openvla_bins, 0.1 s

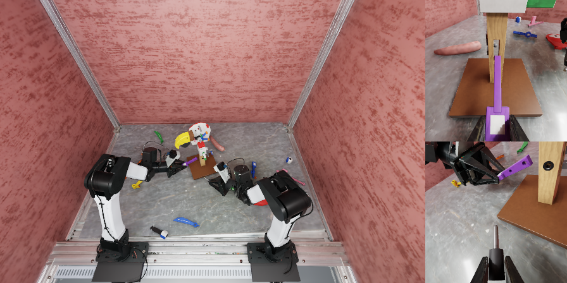R -2 202 903, -85 0 53, 49 -41 77, 14. L -155 126 971, 89 -2 45, 32 72 -61, 23. Camera 889, 0 -64 -77

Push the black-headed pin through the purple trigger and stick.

128 127 129 124 131 135 0 128 128 128 128 128 128 0
